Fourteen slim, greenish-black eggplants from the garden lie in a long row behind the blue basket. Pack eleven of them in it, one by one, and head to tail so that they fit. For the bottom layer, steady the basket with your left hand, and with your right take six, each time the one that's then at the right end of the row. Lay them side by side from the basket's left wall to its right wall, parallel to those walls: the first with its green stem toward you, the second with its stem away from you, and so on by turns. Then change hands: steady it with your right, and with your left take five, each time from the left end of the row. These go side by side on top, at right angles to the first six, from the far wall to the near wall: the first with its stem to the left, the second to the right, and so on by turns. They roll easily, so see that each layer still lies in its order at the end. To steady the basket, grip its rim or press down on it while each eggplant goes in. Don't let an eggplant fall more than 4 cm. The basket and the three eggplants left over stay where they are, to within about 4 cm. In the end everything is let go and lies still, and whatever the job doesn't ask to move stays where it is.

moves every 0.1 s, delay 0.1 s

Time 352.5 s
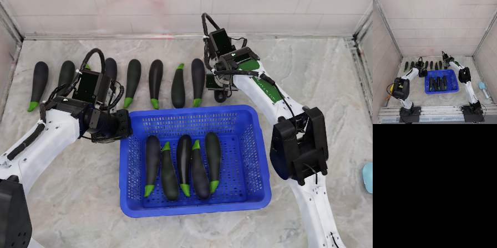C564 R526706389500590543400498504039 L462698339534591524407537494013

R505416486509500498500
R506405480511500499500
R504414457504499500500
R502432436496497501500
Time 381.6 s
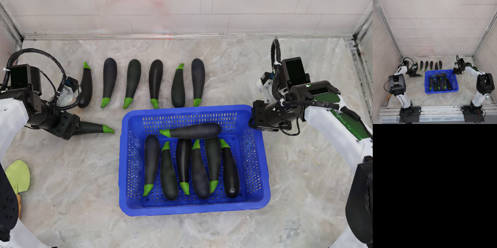C564 R544697346463591519407463494013 L419704350520595525422500562064

L514490497506581494500
L513490494505567493500
L511489492505553492500
L510490491504534492500
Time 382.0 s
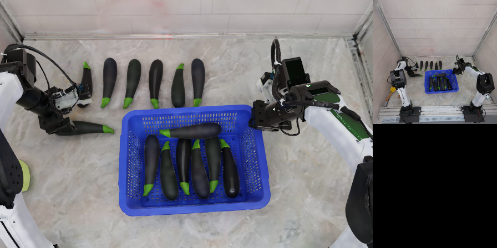C564 R544697346463591519407463494013 L421704352532594508472501596064

L508490494504520492500
L507491498504510493500
L506491503505505493500
L505491506505503493500
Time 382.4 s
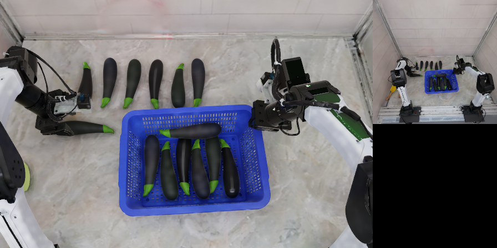C564 R544697346463591519407463494013 L422704348534594500493503600064

L505492507505502493500
L504492506504501494500
L503495504503500496500
L503497502502500497500
